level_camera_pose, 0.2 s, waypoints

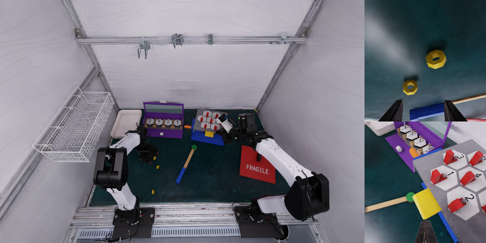R 197 659 496, -61 58 54, 66 0 75, 0. L -172 827 417, 36 93 -4, 52 -17 83, 44. Camera 887, 0 75 66, 100 0 0
R549665374439558554566500575000 L457707354536593496552483583044

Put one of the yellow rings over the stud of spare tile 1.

R549665374439558554567500575000 L457709350535593490552489585045
